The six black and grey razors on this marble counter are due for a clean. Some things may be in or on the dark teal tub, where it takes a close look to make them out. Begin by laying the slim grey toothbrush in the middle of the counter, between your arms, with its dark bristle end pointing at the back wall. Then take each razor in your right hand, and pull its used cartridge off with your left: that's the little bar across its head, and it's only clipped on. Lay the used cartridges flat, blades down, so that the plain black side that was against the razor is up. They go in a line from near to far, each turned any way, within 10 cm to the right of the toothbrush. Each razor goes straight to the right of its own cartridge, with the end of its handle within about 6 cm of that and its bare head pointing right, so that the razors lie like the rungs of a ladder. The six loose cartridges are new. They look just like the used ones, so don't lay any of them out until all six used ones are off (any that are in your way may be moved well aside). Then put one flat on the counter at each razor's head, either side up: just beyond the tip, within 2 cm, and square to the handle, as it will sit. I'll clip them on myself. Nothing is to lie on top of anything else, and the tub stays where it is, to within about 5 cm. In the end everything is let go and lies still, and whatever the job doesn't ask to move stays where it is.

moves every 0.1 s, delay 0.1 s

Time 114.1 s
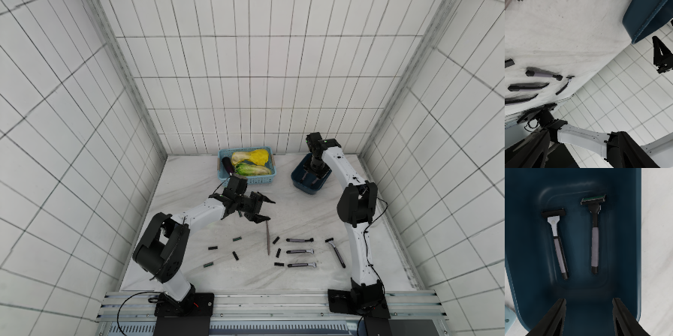C549 R576699411513596524574507433046 L522684355587549507531435569062

R510507509500497495500
R508506506500498496500
R505505505500499497500
R504505504
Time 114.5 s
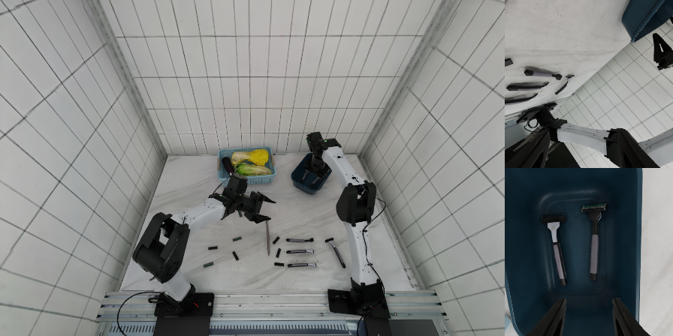C549 R578699412514596525575506434046 L522684355587549507531435569062

R504505504
R504505504
R504505503
R503503502
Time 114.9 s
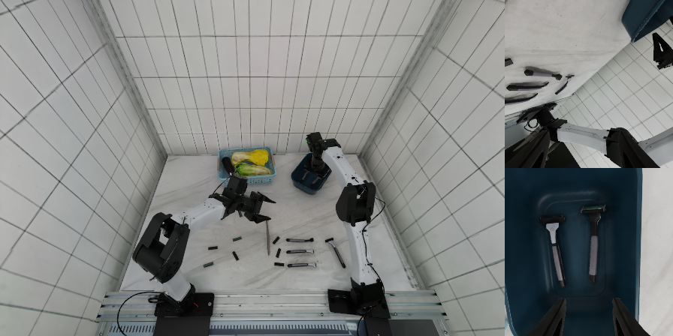C549 R578700412516596524576504435046 L522684355587549507531435569062

R502501502
hold
hold
hold
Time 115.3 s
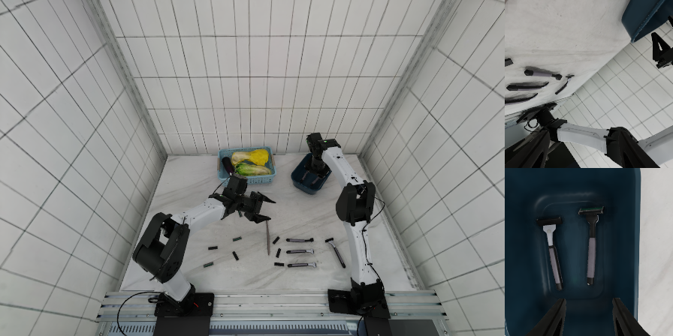C549 R579701413516596524576504435046 L522684355587549507531435569062

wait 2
R500502501
R501506502
R504514505500501501485
R506523507499502501485
R509533508498502501492
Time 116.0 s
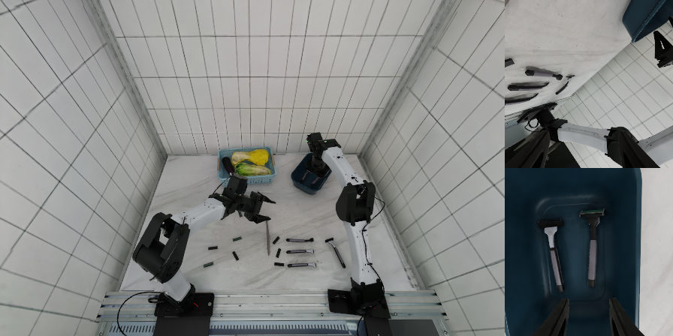C549 R580702414516595525575505434032 L522685355587549507532435569062

R508538507497502502500
R505530505498502502500
R502525504498501502500
R499521504
